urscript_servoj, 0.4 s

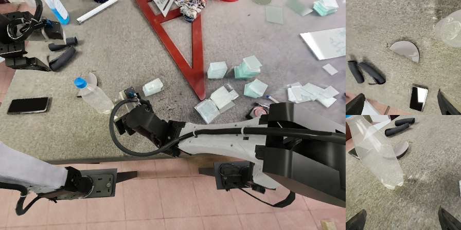R joints 67 107 53 27 18 25, 246 139 101, 62 66 -42, 62 -74 -26, 91. L joints 10 106 118 -88 7 93, 380 346 242, 26 -7 -96, -96 -11 -25, 91. Camera 45 -8 557, 36 -4 -93, -5 -100 2
servoj([1.1608, 1.8622, 0.9221, 0.4780, 0.3161, 0.4357]) # right
rq_move(1) # right
servoj([0.1719, 1.8532, 2.0569, -1.5312, 0.1160, 1.6232]) # left
rq_move(4) # left

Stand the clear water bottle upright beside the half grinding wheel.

servoj([1.1040, 2.0523, 0.9231, 0.9159, 0.1365, 0.1085]) # right
rq_move(0) # right
servoj([-0.0042, 1.7596, 2.0716, -1.5659, 0.0501, 1.8379]) # left
rq_move(0) # left
